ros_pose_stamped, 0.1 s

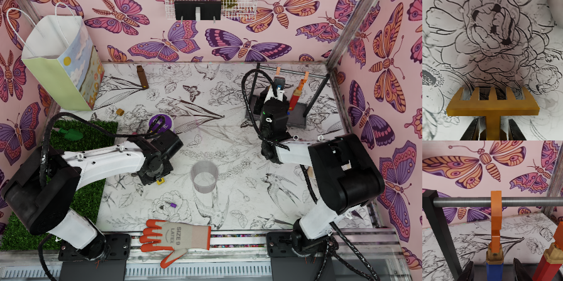R 454 -243 179, 97 -23 -12, -23 -97 1, 36. L 229 146 25, 21 11 -97, 50 -86 1, 28. Camera -93 -21 849, 47 -2 -88, -2 -100 2
right_pose: {position: {x: 0.4540, y: -0.2434, z: 0.1791}, orientation: {x: 0.745, y: -0.082, z: 0.657, w: 0.079}}
right_gripper: {position: 0.0363}
left_pose: {position: {x: 0.2286, y: 0.1457, z: 0.0254}, orientation: {x: -0.958, y: -0.259, z: -0.116, w: 0.026}}
left_gripper: {position: 0.0280}

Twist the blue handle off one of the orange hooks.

right_pose: {position: {x: 0.4688, y: -0.2460, z: 0.1776}, orientation: {x: 0.746, y: -0.076, z: 0.657, w: 0.074}}
right_gripper: {position: 0.0369}
left_pose: {position: {x: 0.2286, y: 0.1456, z: 0.0254}, orientation: {x: -0.958, y: -0.259, z: -0.116, w: 0.026}}
left_gripper: {position: 0.0285}
